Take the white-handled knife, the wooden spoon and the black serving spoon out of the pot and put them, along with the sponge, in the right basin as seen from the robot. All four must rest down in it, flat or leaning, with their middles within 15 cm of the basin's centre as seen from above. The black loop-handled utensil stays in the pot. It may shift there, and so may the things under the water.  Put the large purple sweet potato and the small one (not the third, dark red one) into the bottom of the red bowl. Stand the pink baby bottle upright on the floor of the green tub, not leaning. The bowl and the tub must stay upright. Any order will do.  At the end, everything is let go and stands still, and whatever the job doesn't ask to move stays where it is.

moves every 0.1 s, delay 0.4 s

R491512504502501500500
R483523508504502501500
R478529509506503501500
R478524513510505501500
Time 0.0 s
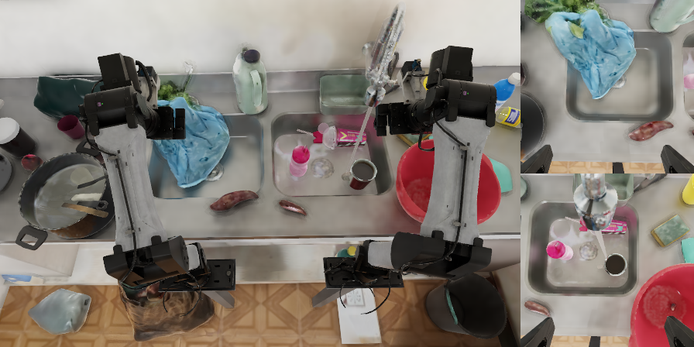C561 R573648363499587549600498504095 L436647362498586550600501501095

R479521518513507500500
R481519519514508500500
R481520521514508500500
R481520522514509501500
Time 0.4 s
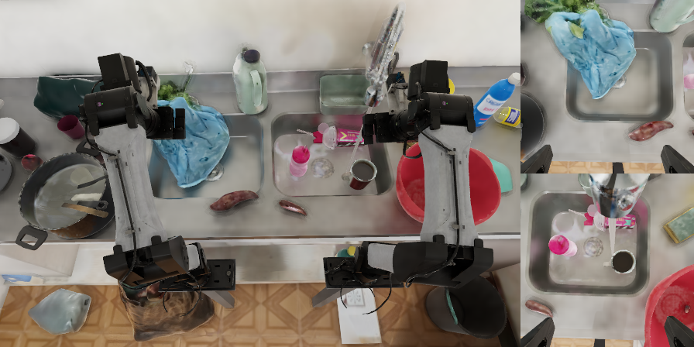C561 R567658363498588547600500505095 L436647362498586550600501501095

R482518521513508501500
R481518521513508501500
R480519521514508500500
R480518520514508500500
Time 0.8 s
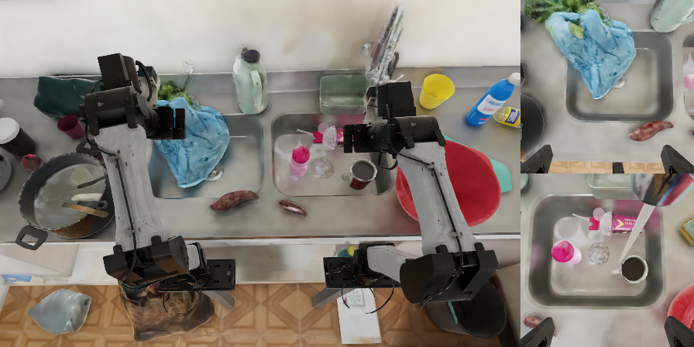C561 R559669366500585553600499502095 L436647362498586550600501501095

R480519520513508501500
R481520522513509501500
R481521522512509501500
R479524521511508500500
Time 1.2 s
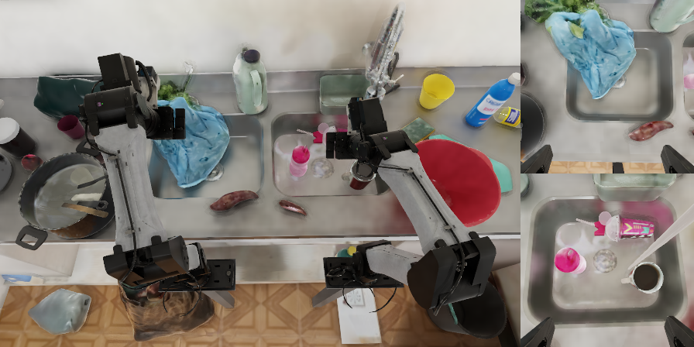C561 R551680369502582558600498500095 L436647362498586550600501501095

R479523521512508501500
R480521521511507501500
R479523520511507501500
R479521520511507501500
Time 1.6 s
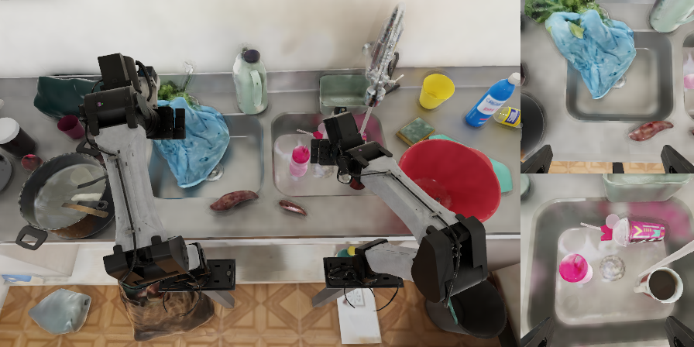C561 R544689372505578563600498496095 L436647362498586550600501501095

R480520518510506501500
R487511515509506502500
R490507513508505502500
R491506511507504502500
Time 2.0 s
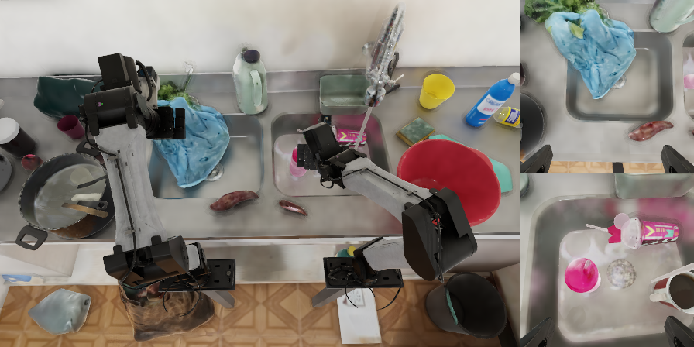C561 R536700376507575566600497493095 L436647362498586550600501501095

R491509509506503501500
R492510507504503500500
R494508506504503500500
R495506505504503500500
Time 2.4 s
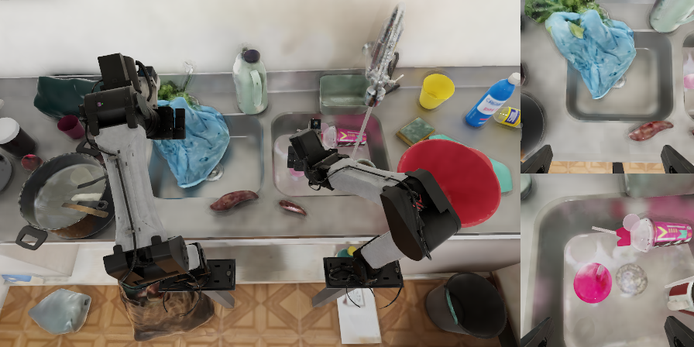C561 R530706380508571570599498490095 L436647362498586550600501501095

R496504505504503500500
R495504505504503500500
R496506504503503500500
R497504504503502500500
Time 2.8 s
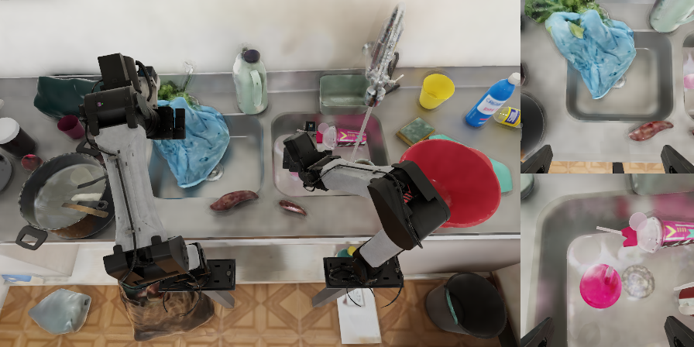C561 R528710381509571570599498489095 L436647362498586550600501501095

R499501503503502500500
R500499503503502500500
R500499502503502499500
R501500501502502499500
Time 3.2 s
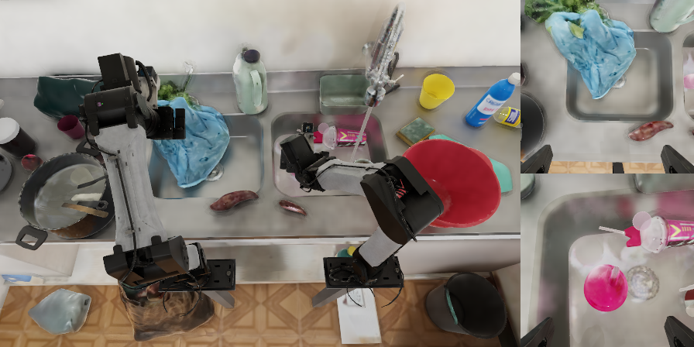C561 R527712382509570571599499489095 L436647362498586550600501501095

hold
hold
hold
hold
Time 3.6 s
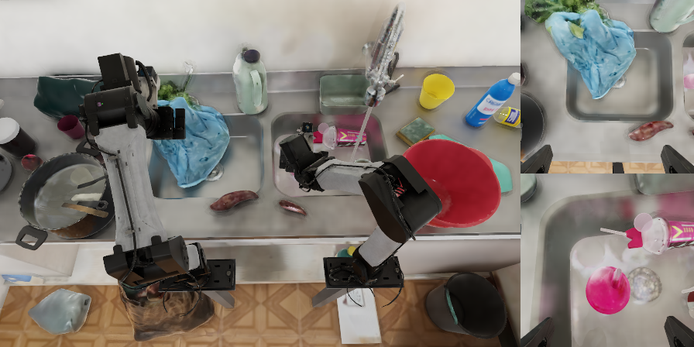C561 R526712382509569572599500488095 L436647362498586550600501501095

hold
hold
hold
hold
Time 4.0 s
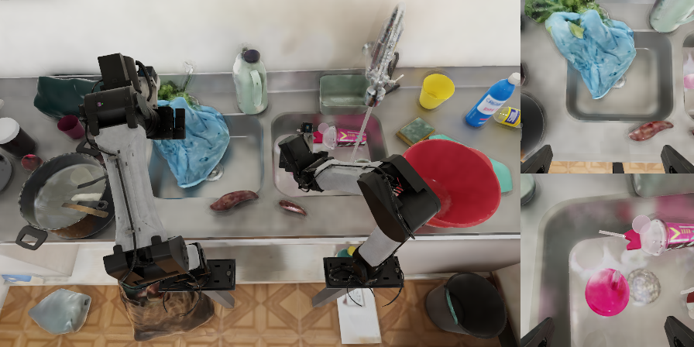C561 R526712383510568573599499487095 L436647362498586550600501501095

R500513507
R501524514
R502527516
R502523517
R500514519503499502500
R498512518503499502500
